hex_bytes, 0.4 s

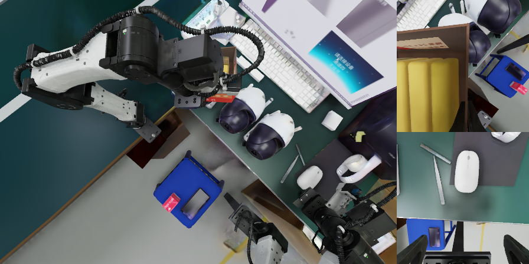R 358 652 -125, 20 96 21, 74 -1 -67, 93. L 16 495 173, 43 90 3, -7 7 -99, 3. Camera 803, 0 99 15, 100 0 0

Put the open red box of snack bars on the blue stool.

80080080080080080000D667CAF8547B47CB84DFDE
